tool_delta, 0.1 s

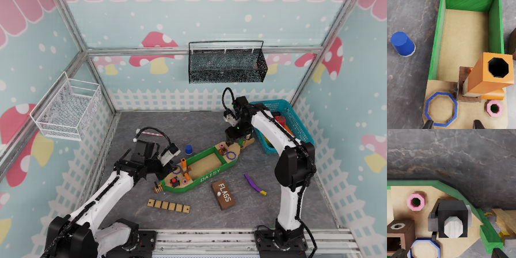R 198 736 541, -13 97 21, 87 1 50, 67. L -93 729 383, 59 70 39, 56 -1 -83, 30. Camera 886, 0 78 63, 100 0 0

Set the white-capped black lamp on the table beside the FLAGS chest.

R504501524503502500499 L500500500500500500499
